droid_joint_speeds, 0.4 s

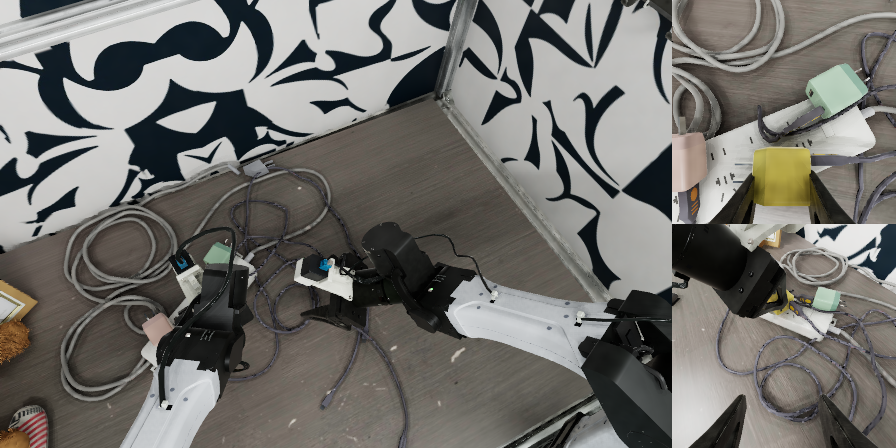R joints 20 100 53 9 -33 -22, 392 -68 100, 43 73 -52, 86 -52 -2, 60. L joints -33 120 89 -28 -24 -35, 466 88 66, 61 9 -78, 13 -99 -1, 42. Camera 164 -9 776, 43 -20 -88, -45 -89 -1

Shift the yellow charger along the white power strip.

[0.00, 0.00, 0.00, 0.00, 0.00, 0.00, 0.37, 0.00, -0.01, -0.02, 0.02, 0.00, 0.01, 1.00]
